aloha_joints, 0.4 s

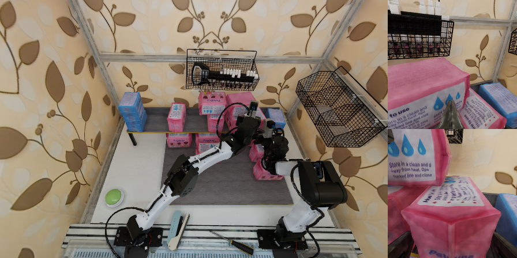R joints 2 99 40 60 -9 0, 479 -259 192, 98 20 0, 20 -98 0, 92. L joints -53 142 132 12 -35 0, 488 -196 295, 95 -32 1, -32 -95 1, 0. Camera -123 69 882, 64 1 -77, 1 -100 0
[-0.929, 2.481, 2.304, 0.204, -0.610, 0.000, 0.00, 0.040, 1.737, 0.696, 1.048, -0.160, -0.008, 0.99]

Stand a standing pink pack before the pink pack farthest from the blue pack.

[-0.922, 2.503, 2.333, 0.183, -0.584, -0.003, 0.00, 0.046, 1.767, 0.739, 1.028, -0.142, -0.009, 1.00]
